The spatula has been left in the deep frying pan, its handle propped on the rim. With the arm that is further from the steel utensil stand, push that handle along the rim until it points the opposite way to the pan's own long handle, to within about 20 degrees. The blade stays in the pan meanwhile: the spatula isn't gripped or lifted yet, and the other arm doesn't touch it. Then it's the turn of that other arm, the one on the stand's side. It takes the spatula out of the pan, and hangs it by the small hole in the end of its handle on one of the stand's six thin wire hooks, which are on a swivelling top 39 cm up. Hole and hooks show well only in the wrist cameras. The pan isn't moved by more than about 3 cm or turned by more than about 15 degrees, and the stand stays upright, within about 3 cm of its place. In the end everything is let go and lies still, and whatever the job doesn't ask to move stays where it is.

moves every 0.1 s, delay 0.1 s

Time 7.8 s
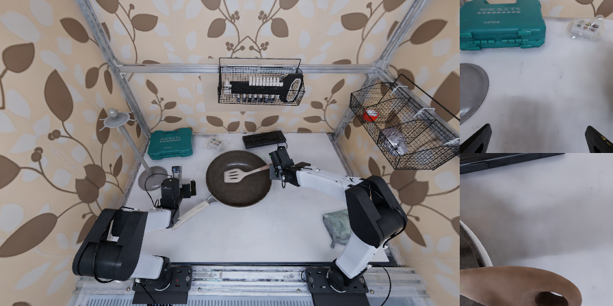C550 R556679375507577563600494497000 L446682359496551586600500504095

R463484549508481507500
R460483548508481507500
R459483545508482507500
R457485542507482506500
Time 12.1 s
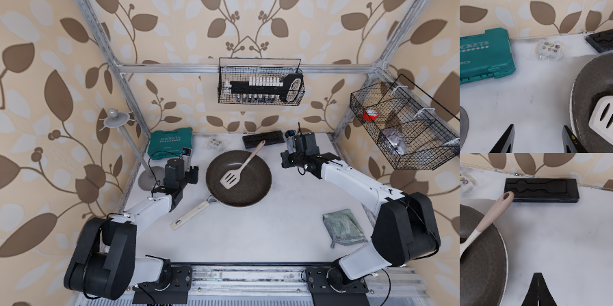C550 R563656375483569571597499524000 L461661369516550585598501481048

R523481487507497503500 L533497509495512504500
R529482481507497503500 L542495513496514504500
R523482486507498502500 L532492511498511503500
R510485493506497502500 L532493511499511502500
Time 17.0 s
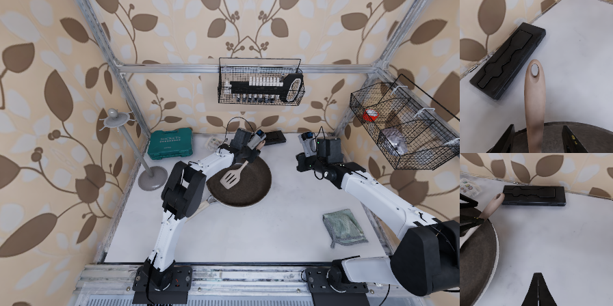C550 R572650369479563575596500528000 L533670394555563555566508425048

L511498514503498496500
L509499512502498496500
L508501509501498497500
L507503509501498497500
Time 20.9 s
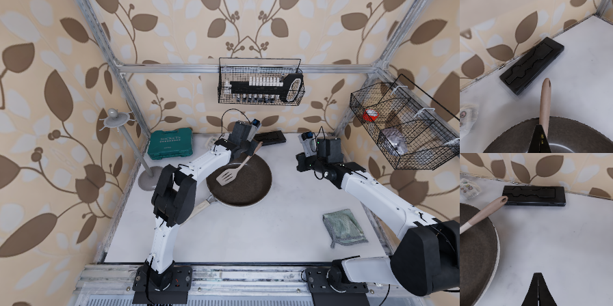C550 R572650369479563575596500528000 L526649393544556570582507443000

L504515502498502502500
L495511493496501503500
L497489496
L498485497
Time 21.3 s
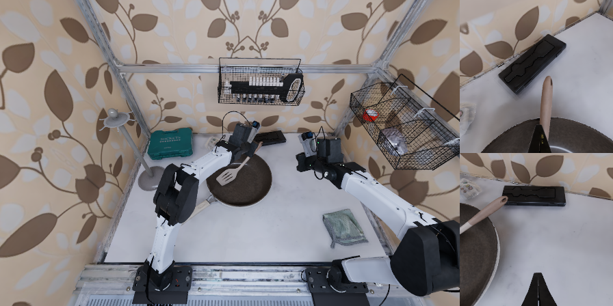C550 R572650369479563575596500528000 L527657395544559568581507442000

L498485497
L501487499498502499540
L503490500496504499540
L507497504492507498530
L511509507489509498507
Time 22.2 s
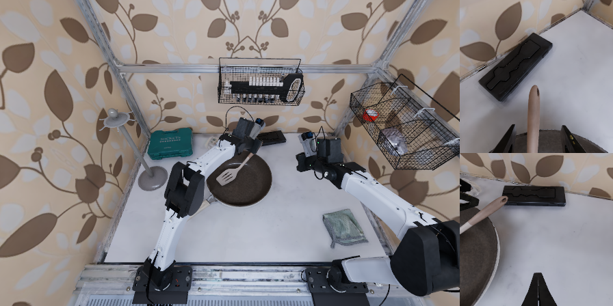C550 R572650369479563575596500528000 L534662398553565554574496433045

L505521504492505501500
L504513505495503500500
L502509506497502500500
L501510505
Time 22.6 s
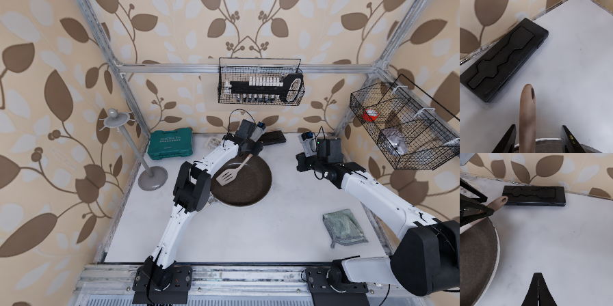C550 R572650369479563575596500528000 L537668399555568549571492430045

L501510505
L501510505
L501509505
L501507504
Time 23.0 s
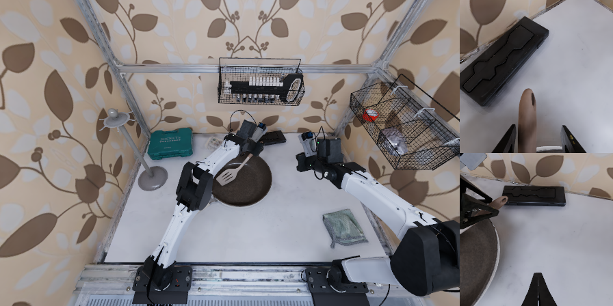C550 R572650369479563575596500528000 L538670401555568548571492430045

L500506503
L500506502
L500505501498501501460
L499504500498501501460
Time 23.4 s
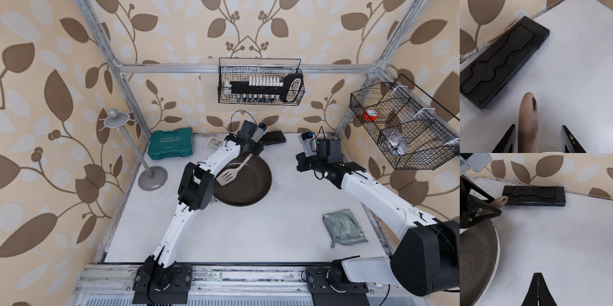C550 R572650369479563575596500528000 L539671401555568548571492430024

L499503500498501501476
L498503500498501501482
L498503500498501501482
L499503499498501501482
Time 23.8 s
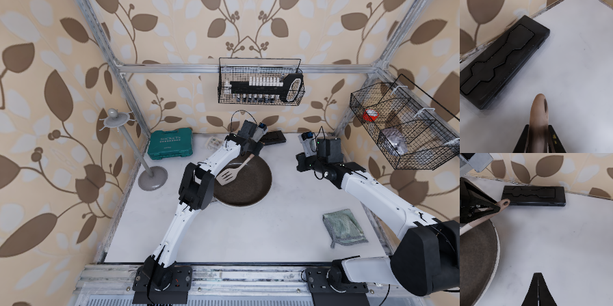C550 R572650369479563575596500528000 L539672402555569548571492430019

L499503499
L498503500
L498502500
L498502500
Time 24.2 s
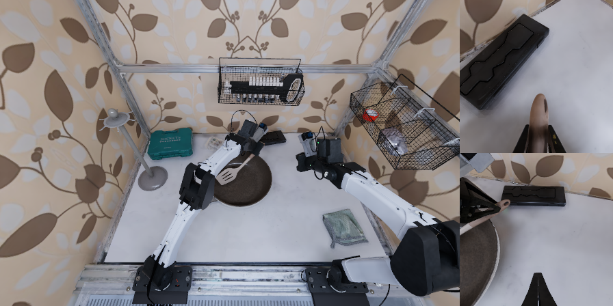C550 R572650369479563575596500528000 L539672401555569547570492430019

L498502500
L498502500
L498502500
L498502500
L498502500
L498502500
L499502500
L498502500
L499502500
L499501500503498502504
L499501500505498504500
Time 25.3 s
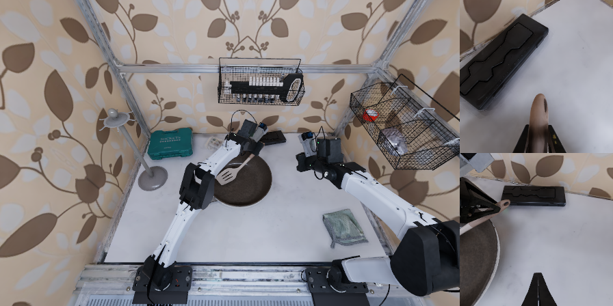C550 R572650369479563575596500528000 L539672401555569546570491429019

L500500500510496508500
L500500500514494512490
L498499502518492515490
L498499502520491516504
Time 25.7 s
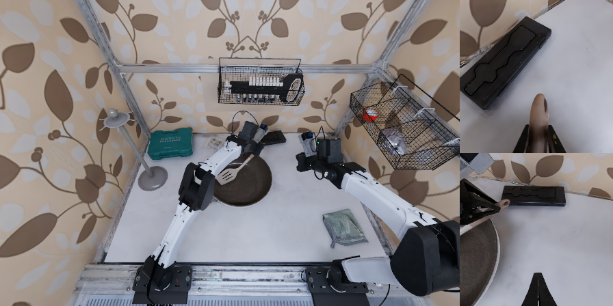C550 R572650369479563575596500528000 L539672401549568554572502431019

L498498503520491516500
L498498503521491516500
L498497503521490515490
L498497503522490514490
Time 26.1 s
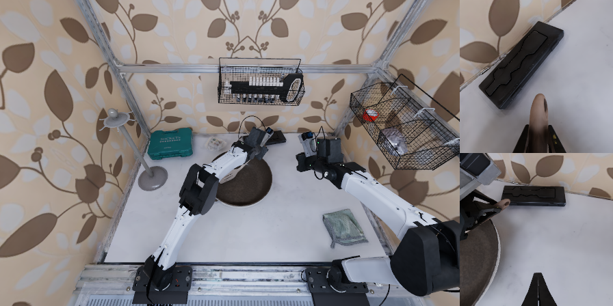C550 R572650369479563575596500528000 L540671402536563569575525438019

L498497502521490514504
L498497501521490513500
L497497500520490513500
L498497500521490512500
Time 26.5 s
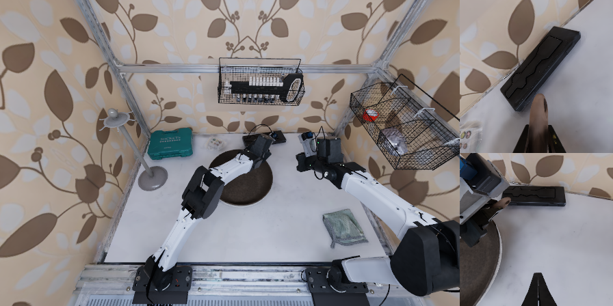C550 R572650369479563575596500528000 L540671402522552583574547451019

L497497500515492509520
L497497501510494505520
L498496502507495502512
L501491501506497499500
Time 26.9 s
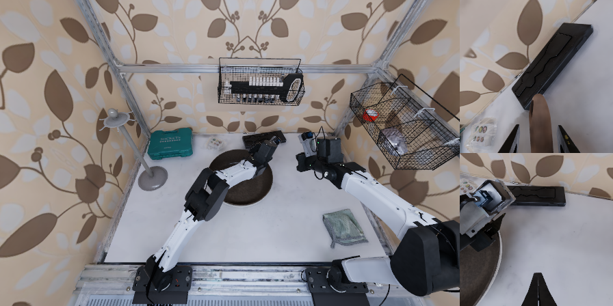C550 R572650369479563575596500528000 L539673402514546588571557459038

L503490501506498498500
L503491500506498498500
L503487496504499496500
L505484490502501495500
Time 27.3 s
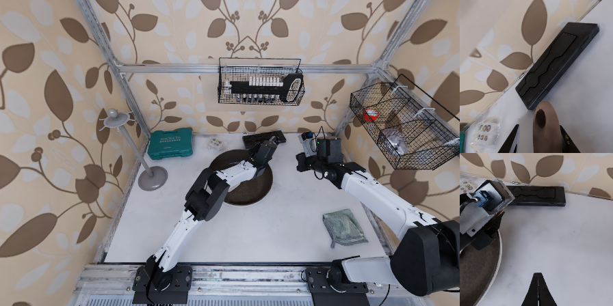C550 R572650369479563575596500528000 L538673402512544589571559462038

L505480485498505491500
L505476480494509487500
L504474480491512484500
L504471482490514481500
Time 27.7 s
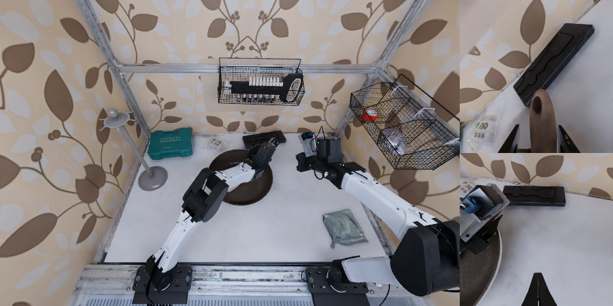C550 R572650369479563575596500528000 L538673398518546587572553456038

L502470485488515479505
L496469489487514479505
L493471491486513479508
L493474488485514480506
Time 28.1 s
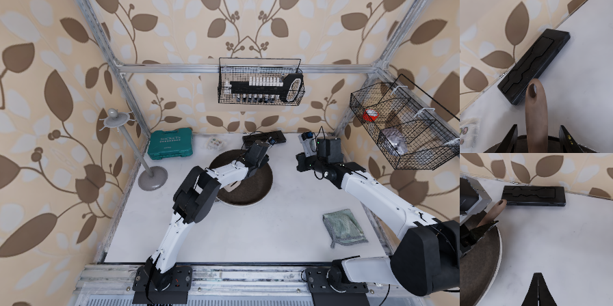C550 R572650369479563575596500528000 L537671396535552578574536443045

L495478485484514482500
L496479484484514484500
L498479485486512486500
L497479485488510488500
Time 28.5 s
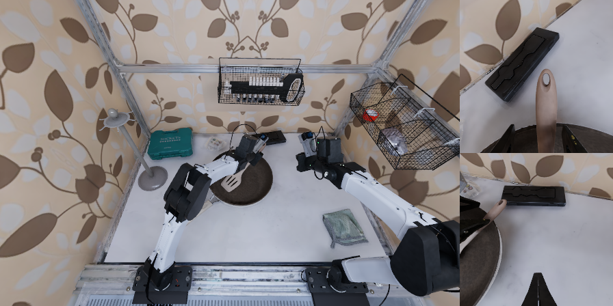C550 R572650369479563575596500528000 L533671394548557566571518432048

L497478486489509490500
L496477487490509491500
L494475488491508491500
L496472491493507491500
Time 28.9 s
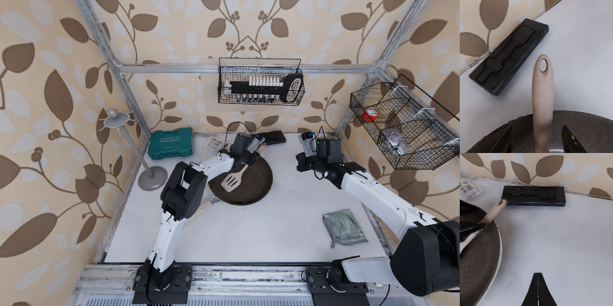C550 R572650369479563575596500528000 L531673392555562556567507426048

L499468492496505492500
L502467493498504492500
L504465494500503493500
L503464496501502493500
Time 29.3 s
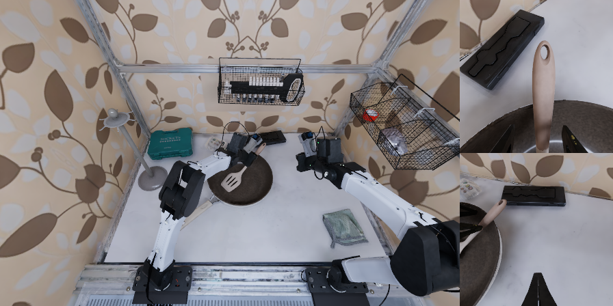C550 R572650369479563575596500528000 L530674391557564552565502424048

L503464497501502494500
L502466499502501494500
L501476501502501496500
L500491501
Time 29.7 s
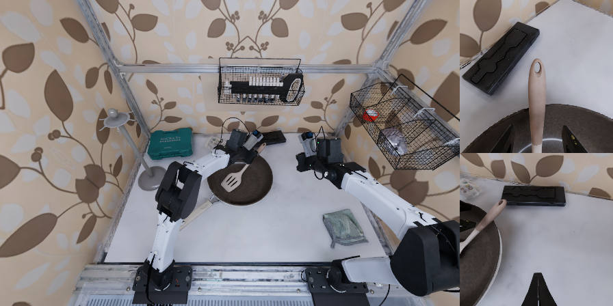C550 R572650369479563575596500528000 L531664390562559552564500423048

L499504500
L499509499
L500508500
L500508500
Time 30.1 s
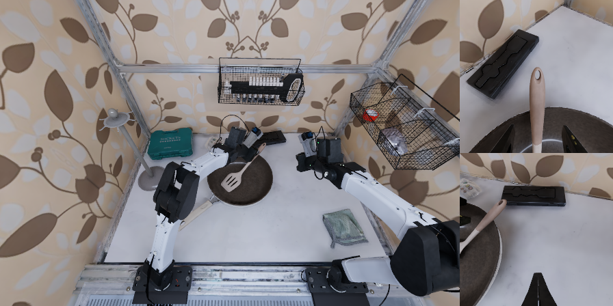C550 R572650369479563575596500528000 L531663390562559552564500423048

L500508500
L500507500
L500507500
L500507500
L500507500
L500507500
L504511503501498501500
L508515506502497500500
L514520512504496500500
L517520515505496499500
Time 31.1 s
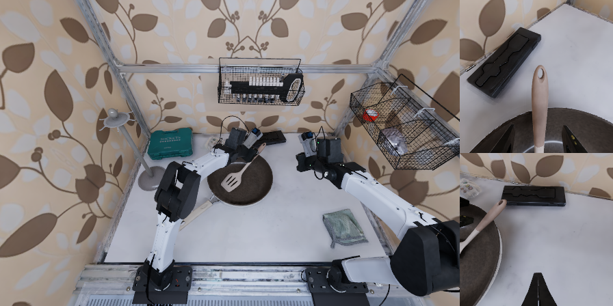C550 R572650369479563575596500528000 L531667392560559553566501425048

L519514513505496499500
L520504513506497498500
L518494514506498497500
L516490515506499497500
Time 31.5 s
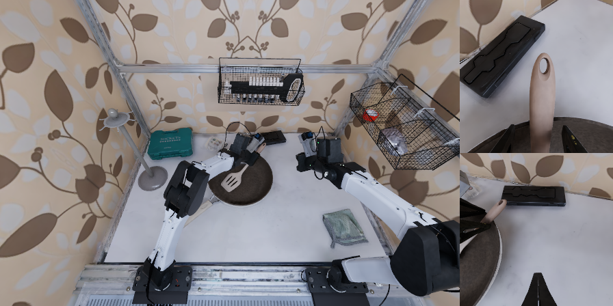C550 R572650369479563575596500528000 L535675394558560555568502426048

L514494512505499497500
L512499509503499498500
L512501507503499498500
L513500507503500498500
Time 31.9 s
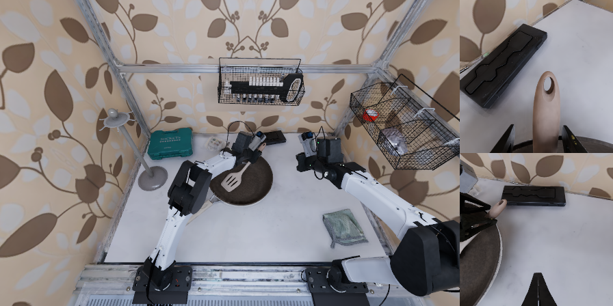C550 R572650369479563575596500528000 L537675398558558557568503427048

L512498504
L510498503
L510499502
L509498502502500499460
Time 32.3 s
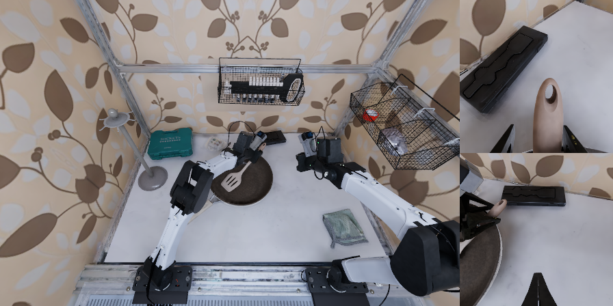C550 R572650369479563575596500528000 L538676399559557557568503427048

L509498502502500499460
L507498501501500500473
L506497502501499500477
L506497501501500500477
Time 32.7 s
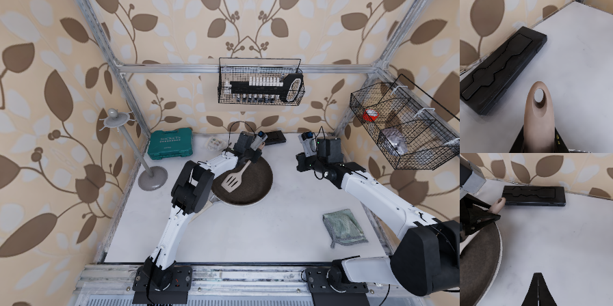C550 R572650369479563575596500528000 L539676399559557557568503427024

L506497501502500499477
L505497501
L505498500
L505498500
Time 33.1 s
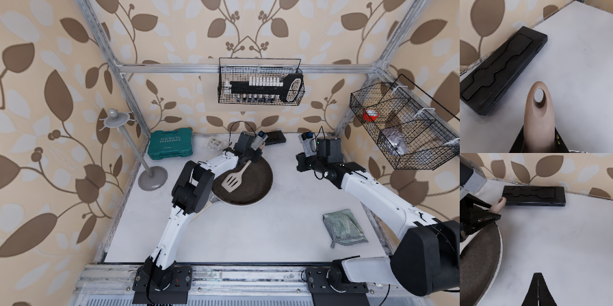C550 R572650369479563575596500528000 L539676399558557558569504427024

L504498500
L502498500
L502498500
L502498500
L502499500
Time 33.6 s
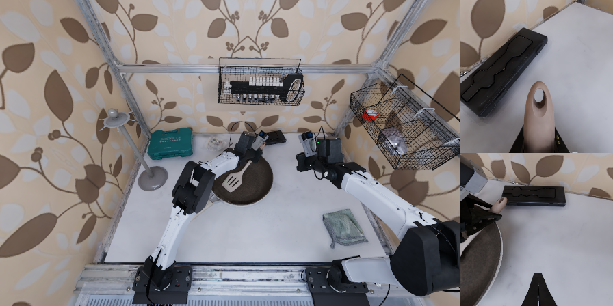C550 R572650369479563575596500528000 L540676399558556558569504427024

hold
hold
hold
hold
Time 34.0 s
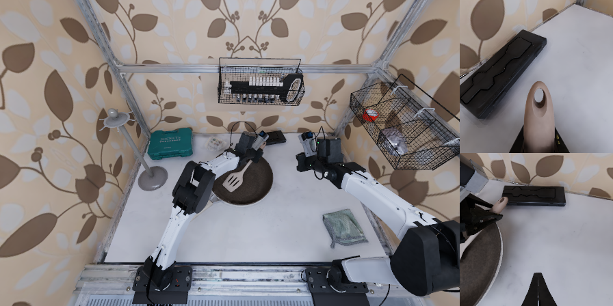C550 R572650369479563575596500528000 L540675400559555559569504427024

L498489499
L497478498
L490461496500496500490
L482443494500493499490
L470426492502488498490
L473428493504490498490
L465427493505487497490
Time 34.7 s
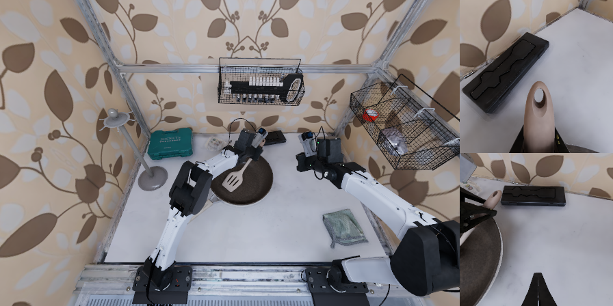C550 R572650369479563575596500528000 L537663398557554562573503431024

L456438491504485498490
L445447487502482499490
L437447486504481498490
L430443487507479496490
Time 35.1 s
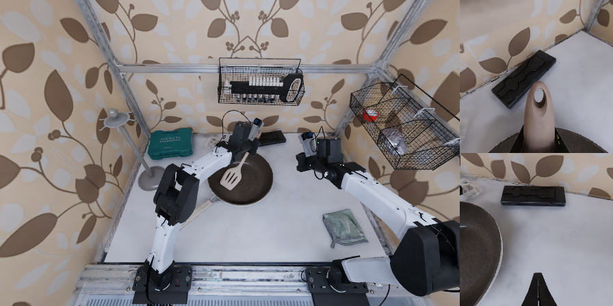C550 R572650369479563575596500528000 L528649395550550571580503441024

L445454492506484497490
L451458494508485497490
L455463493509487497490
L449469488508486497490
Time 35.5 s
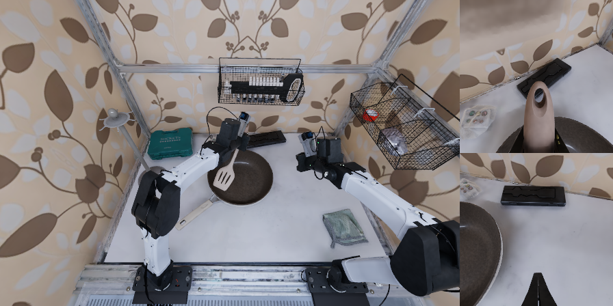C550 R572650369479563575596500528000 L515640392542544579587504452024

L445465487510486496490
L443458488512485495490
L444457487513485495490
L445460486514485496490
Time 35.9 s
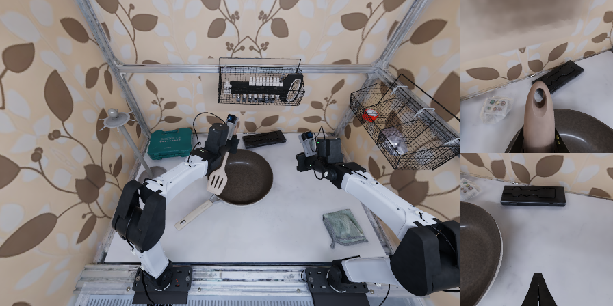C550 R572650369479563575596500528000 L502635388534537586592504462024

L445465485514486496490
L445468484513486497490
L445470484513486497490
L445469483514486497490
